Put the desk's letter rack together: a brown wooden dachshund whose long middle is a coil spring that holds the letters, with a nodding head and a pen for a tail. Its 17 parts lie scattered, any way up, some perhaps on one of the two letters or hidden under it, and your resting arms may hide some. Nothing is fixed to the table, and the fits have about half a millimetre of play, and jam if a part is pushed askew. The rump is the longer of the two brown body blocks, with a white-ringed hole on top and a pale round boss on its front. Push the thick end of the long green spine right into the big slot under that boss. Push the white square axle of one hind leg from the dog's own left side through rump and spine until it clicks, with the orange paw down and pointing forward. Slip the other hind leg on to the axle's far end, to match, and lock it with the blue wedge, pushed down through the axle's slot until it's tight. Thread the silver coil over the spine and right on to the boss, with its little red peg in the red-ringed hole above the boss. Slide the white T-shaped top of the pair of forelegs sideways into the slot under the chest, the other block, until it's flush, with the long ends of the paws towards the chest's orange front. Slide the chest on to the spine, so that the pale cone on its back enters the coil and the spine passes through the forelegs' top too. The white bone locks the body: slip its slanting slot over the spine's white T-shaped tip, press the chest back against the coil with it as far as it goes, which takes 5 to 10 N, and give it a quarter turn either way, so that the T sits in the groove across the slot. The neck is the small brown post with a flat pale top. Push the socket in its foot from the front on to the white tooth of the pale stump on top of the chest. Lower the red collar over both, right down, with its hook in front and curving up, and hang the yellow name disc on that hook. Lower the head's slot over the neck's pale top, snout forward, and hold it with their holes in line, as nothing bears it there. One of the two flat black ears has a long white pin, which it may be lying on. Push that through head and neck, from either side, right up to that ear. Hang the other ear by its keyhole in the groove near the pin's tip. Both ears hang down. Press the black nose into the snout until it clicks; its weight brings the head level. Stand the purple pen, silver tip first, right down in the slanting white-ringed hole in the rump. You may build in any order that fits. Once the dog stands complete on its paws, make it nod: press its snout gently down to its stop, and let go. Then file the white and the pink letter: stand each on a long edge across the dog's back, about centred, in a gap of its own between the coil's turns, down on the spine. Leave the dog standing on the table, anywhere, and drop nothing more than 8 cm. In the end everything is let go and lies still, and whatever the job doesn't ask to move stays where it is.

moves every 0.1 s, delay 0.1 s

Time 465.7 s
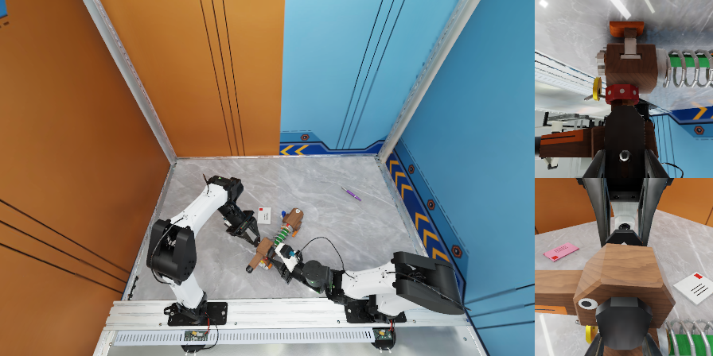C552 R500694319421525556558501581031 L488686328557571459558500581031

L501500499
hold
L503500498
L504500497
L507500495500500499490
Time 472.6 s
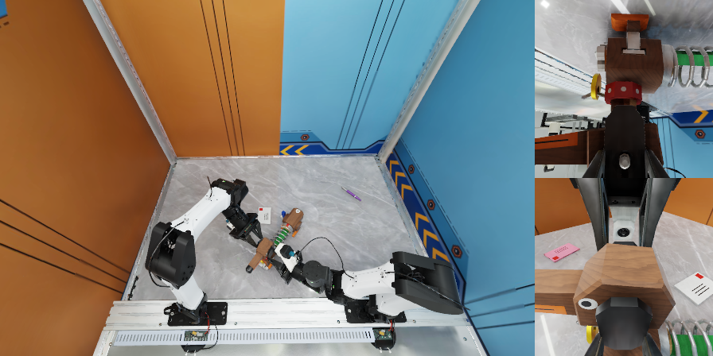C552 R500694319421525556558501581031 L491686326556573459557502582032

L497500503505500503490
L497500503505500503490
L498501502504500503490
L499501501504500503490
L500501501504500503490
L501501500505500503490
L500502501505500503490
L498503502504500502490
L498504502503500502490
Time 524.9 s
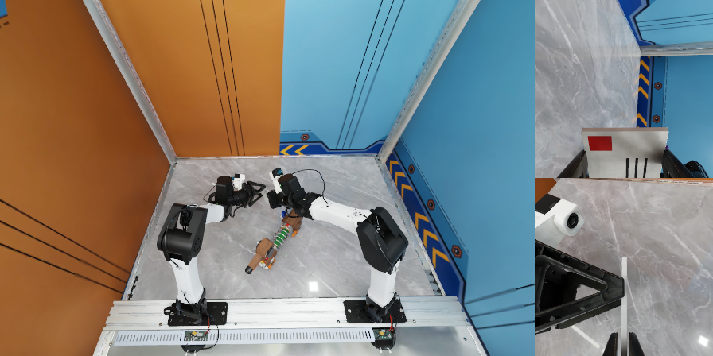C552 R498693382446561558583529547009 L494696390583528548529404506058

R501502499499500499495
R500502499
R500502498
R500502498
R500502498499499500506
R500502498
R500502498
R501502499
R501502499
R501502499
R501502499
R501502499
R501502499
R500502499
R500502498
R500502499
hold
L499500500500500500514
R500501498 L499499500500500500513
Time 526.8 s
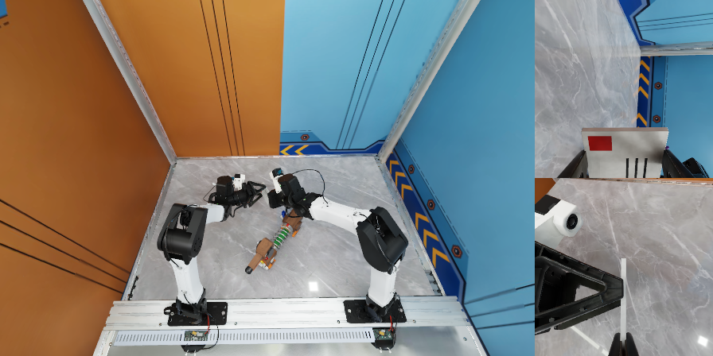C552 R498693382446561558583529547004 L494696390583528548529404507062

L500499500500500500508
R502500501
R502500502
R502500502
R502499503 L497499499
R501499503 L494499499
R501498503 L487496494
R500498503 L480493490
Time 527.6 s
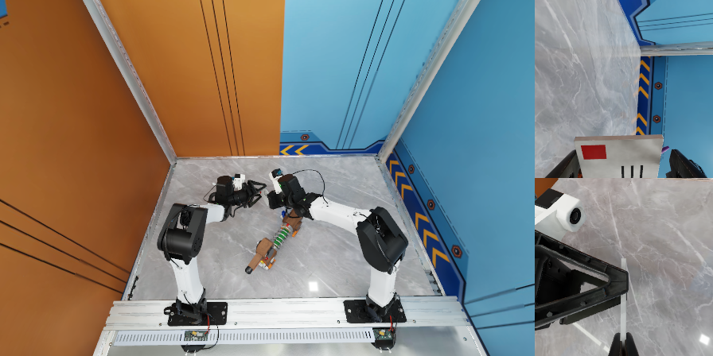C552 R498693382445562556583530548004 L493696390583529548529405507071

R500498503 L463492488500497504500
R500498502 L451490486500494507500
R500495499501500499500 L438492485499489514500
R500492495502498499500 L429499485498486519500
R502485483503494497500 L425507479494484524500
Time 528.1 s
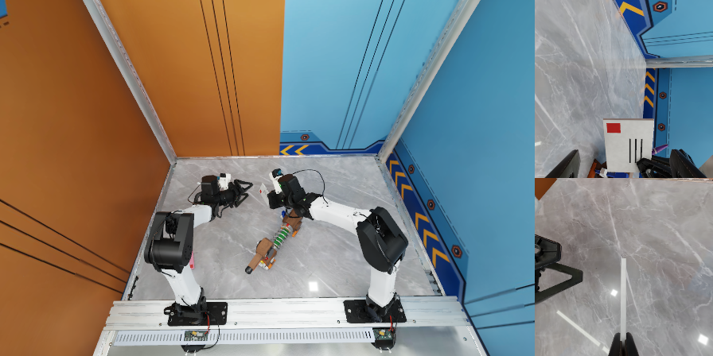C552 R499693382446562557583529548004 L474691389574535558537408509071

R503477472503490495500 L423515474490484527500
R505469459504486493500 L425520463485485528506
R505460452506482494500 L427520456483487529505
R508463448506480494500 L432519447481490530506
R510471446505479492500 L435517442480493530500
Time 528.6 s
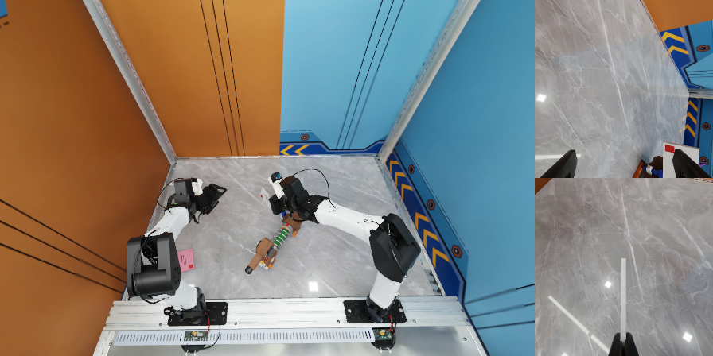C552 R500688372444564553579520558004 L447693380548560564558423528076

R511481445504479491500 L441517434477497530500
R512487444504479491500 L445519428475500529500
R514491444504479492500 L453520421472505528505
R516492445504479492500 L459520416470509527505
R515494450504480494500 L467517415467515525500
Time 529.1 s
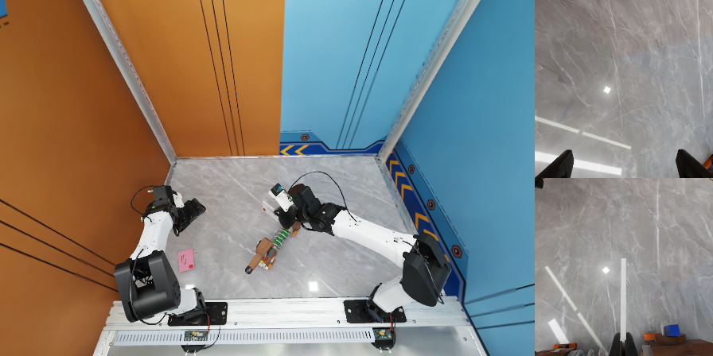C552 R505682353440568543564508576004 L425698359520586547577456546082

R514497454504481495500 L472515415466520523500
R512504460503483496500 L479516423467522519500
R510509465502485496500 L483518429469522516500
R506511476501489498500 L489524447477516511500
R502512484501493500500 L493531460483511507500
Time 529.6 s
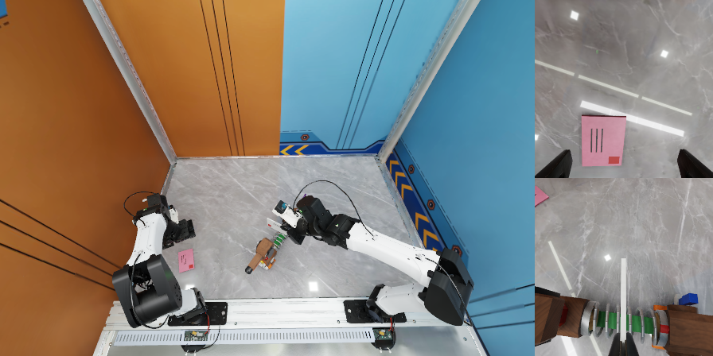C552 R511686339439572534548500588004 L416704335502599512594494533083

R500507490501496502500 L497530470488505503500
R497500493501497504500 L498523480492502502500
R495492496502497505500 L498513489496501502500
R494488497502497505500 L499508490497500501500
R495489496502497505500 L500507489496500500500
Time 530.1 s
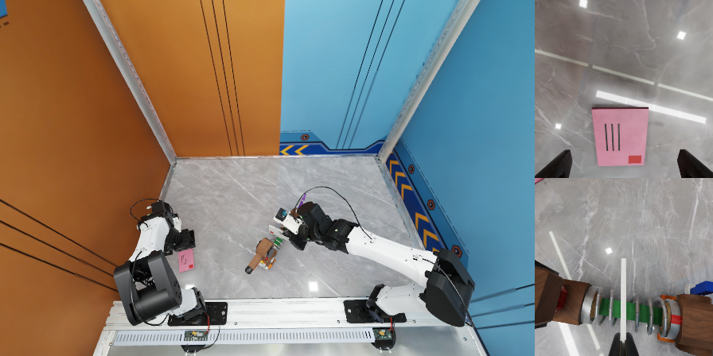C552 R513690337440573532546499589004 L415710330500600505596498529083

R496490496501498504500 L501507487495499500500
R496490496501498504500 L502506486495499500500
R497491496501498504500 L502506486495499500500
R497492497501499503500 L502505488496499500500
R498496498 L501502491497499500500
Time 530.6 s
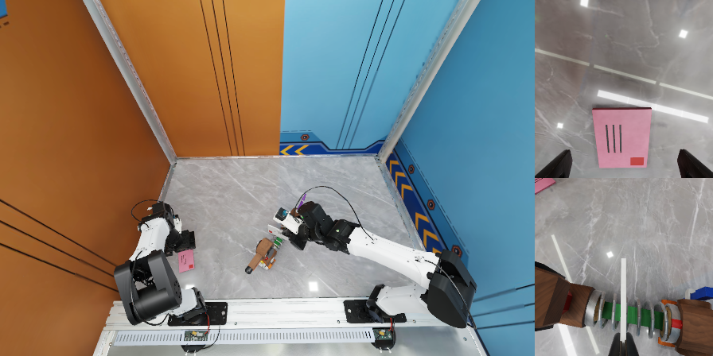C552 R512688336437571532545499590004 L415712329500600503596499528083

L501500494
L500499496
L501499498
hold
hold
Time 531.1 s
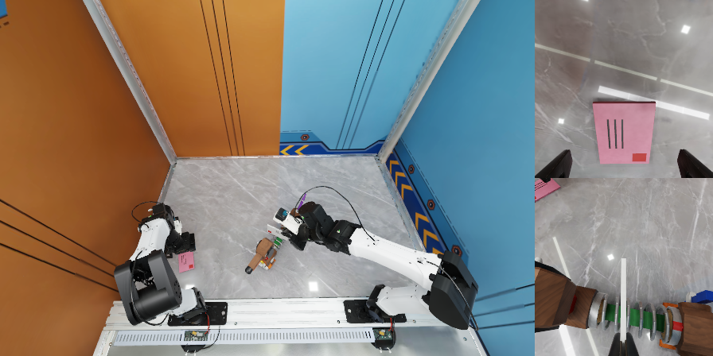C552 R511687336436570532544499590004 L415712327500600500596500529083

hold
hold
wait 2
R501503500
R501505500
R501510500
